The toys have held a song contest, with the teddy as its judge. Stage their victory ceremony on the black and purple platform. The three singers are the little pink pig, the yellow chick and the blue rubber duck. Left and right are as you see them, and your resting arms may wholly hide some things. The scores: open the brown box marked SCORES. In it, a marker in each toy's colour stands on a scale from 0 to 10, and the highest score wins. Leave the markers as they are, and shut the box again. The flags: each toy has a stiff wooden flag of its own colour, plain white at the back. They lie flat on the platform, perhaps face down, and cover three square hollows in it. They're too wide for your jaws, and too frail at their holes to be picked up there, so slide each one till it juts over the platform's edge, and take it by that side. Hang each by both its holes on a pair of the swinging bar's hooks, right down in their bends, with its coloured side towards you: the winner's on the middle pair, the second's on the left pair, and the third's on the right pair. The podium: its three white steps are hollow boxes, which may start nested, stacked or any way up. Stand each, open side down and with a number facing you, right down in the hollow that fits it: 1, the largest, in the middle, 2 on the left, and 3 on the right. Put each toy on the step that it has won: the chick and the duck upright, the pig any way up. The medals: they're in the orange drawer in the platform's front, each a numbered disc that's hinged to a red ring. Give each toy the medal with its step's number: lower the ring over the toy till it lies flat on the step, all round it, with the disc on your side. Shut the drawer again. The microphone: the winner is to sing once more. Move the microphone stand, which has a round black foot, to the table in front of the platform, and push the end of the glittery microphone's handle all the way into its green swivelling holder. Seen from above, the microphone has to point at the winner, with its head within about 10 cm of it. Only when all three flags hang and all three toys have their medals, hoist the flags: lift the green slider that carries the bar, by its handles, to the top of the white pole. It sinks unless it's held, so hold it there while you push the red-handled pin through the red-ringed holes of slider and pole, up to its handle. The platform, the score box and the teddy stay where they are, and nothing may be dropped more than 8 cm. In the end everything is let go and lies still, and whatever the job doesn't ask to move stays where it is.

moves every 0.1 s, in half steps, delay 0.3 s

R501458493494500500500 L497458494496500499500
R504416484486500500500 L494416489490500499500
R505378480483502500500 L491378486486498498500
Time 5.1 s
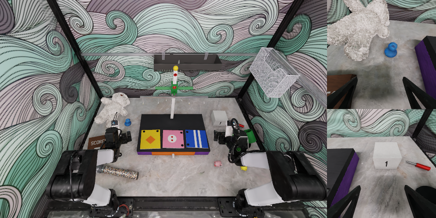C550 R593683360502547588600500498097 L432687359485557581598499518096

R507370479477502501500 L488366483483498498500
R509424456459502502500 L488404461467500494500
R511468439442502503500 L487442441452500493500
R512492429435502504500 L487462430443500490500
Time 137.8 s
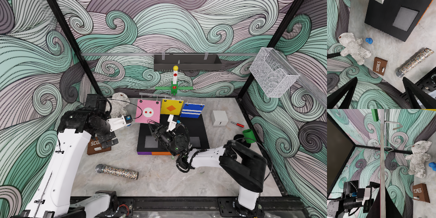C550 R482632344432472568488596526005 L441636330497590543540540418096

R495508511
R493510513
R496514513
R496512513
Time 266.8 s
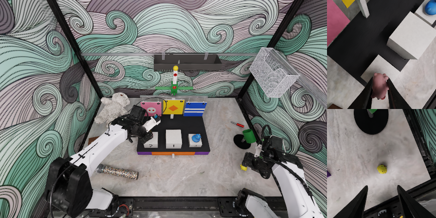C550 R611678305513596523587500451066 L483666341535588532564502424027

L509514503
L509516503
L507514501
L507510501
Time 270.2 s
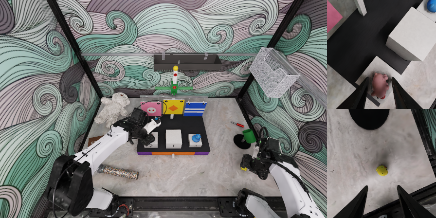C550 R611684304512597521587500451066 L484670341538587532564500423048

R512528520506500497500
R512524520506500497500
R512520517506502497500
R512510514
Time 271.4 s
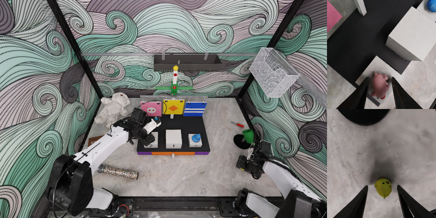C550 R612696308512597522587500451066 L484670341538587532564500423048

R504500501
R504500501
R506500500
R506500500
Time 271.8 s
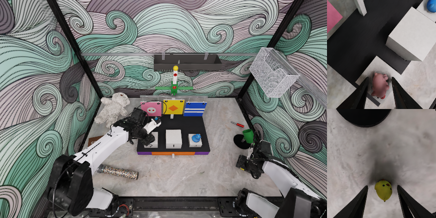C550 R612696309513597523587500451066 L484670341538587532564500423048

R504500498
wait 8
R501500501500500500495
R501500501500498500495
R500500500500498500494
R500500500500498500494
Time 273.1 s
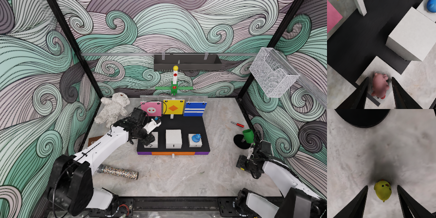C550 R613696309513596523587500450065 L484670341538587532564500423048

R499500501500500500494
R499500501500500500494
R499500501500500500494
R499500501501500501494
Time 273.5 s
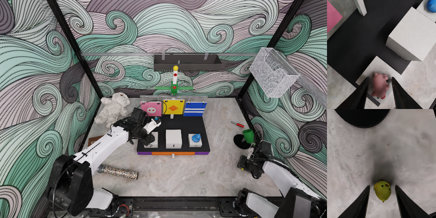C550 R613696309513596523587500451056 L484670341538587532564500423048

R499500501501500501494
R499500501501500501494
R499500501500500500494
R499500501500500500494
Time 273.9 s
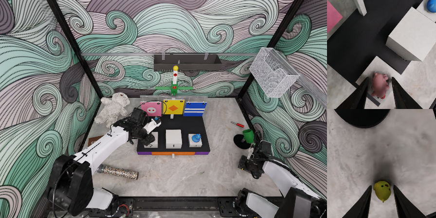C550 R613696309513596523587500451048 L484670341538587532564500423048

R497500500499500501494
R497500500500500503494
R497500500500500503494
R499500501500500500494
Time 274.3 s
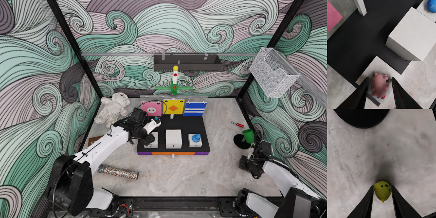C550 R613696309513596523587500450039 L484670341538587532564500423048

R499500501500498500494
R499500501500498500494
R496500502499498501494
R496500502500498500495
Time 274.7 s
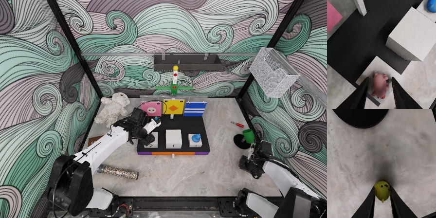C550 R613696308513596523587500450031 L484670341538587532564500423048

R496500502500498500495
R496500502499498501507
hold
hold
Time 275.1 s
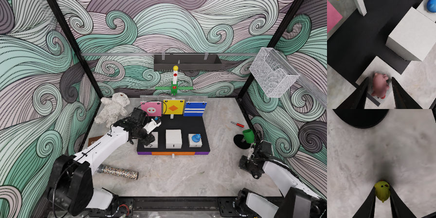C550 R613696309513596523587500450030 L484670341538587532564500423048

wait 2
R497476500 L496480496
R497452500 L491460492
R468426511500488500500 L487444488
R437410523503476500500 L483434483
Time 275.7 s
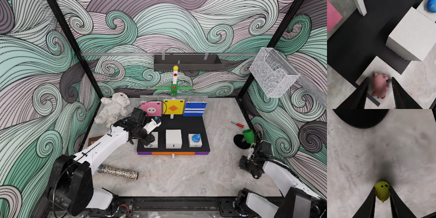C550 R613696308513596523587500450030 L484670341538587532564500423048

R399408525501462501500 L461428474499492501518
R383412521496460502500 L441424466496484504518
R377414519493458502500 L417426460493472507540
R380412521494460500500 L403430457489464509532
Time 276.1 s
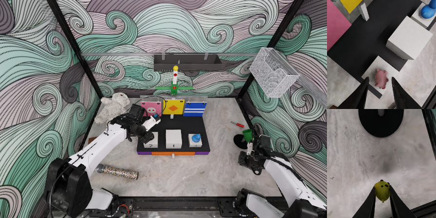C550 R607686313511596526592500461030 L483663341538587532564501423052

R383418521494462500500 L418452461489468509518
R383422521496462499500 L438474466489476509500
R380428524496458499500 L464494471490486507500
R379434528497456497500 L477500481493490507500
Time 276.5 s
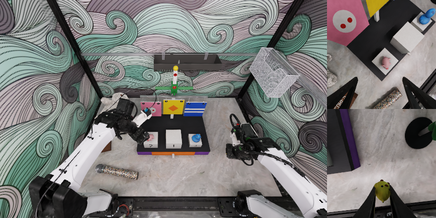C550 R586672319502596528600501490030 L472650339533587536572501431096

R376444531499454499500 L484498488497492506500
R372450533499450499500 L487494493502492504500
R366460533500446500500 L489494495502494504500
R362466534500440500500 L489494495502494504500
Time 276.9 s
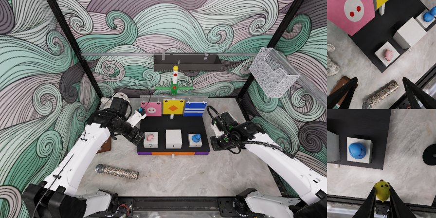C550 R564661325495596526599501517030 L468648336529590533576499435096

R358474533500438500500 L490494496502494504500
R354478535500434500500 L490494496503494503500
R356480532499436501500 L489494497503494503500
R362482529499436501500 L489494497503494503500
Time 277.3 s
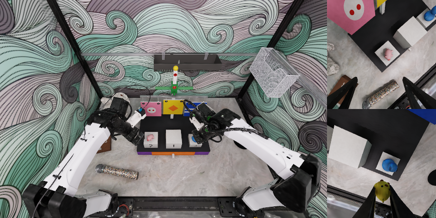C550 R542656333489596524590499544030 L468648335529590533576499435096

R408498512499452501500 L490494496503494503500
R450514497497468500500 L490494496503494503500
R487526485497482500500 L490494496503494503500
R494532489499490501500 L490494496503494503500
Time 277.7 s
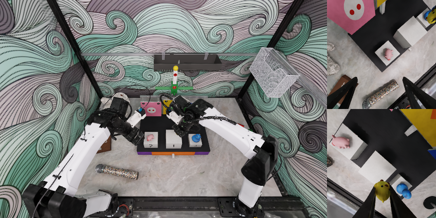C550 R518655341482596520572499570030 L468648335529590533576499435096

R494526492499494501500 L490494496503494503500
R490502496503496506500 L491496497503494503500
R484486499503496508500 L494500497
R489486497502498507500 L496504499
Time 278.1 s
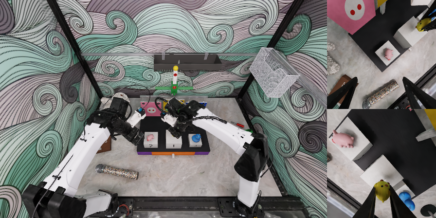C550 R516661340483597516565499576030 L467648335528590534577500436096

R491488495500498506500 L499506499
R491488495502498504500 L499506499
R491488495502498504500 L499506499
R491488495 L499506499
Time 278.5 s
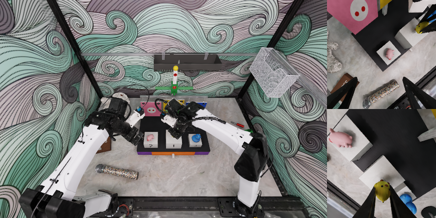C550 R515662341482597516565499576030 L467647335527589536578502437096

R491488495 L499506499
R491488495 L499506499
R491488495 L499506499
R493488496 L499506499
R496488499 L500506497
R497488500 L500506497
R499488501 L500504497
R499488501
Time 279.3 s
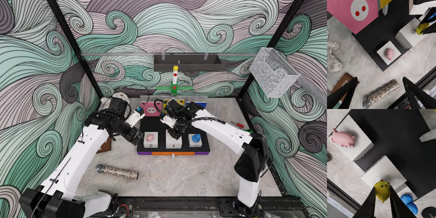C550 R514662340482597516564500577030 L466647335527589536578502438096

R499488501
R500490503
R499492501
R501498501
hold
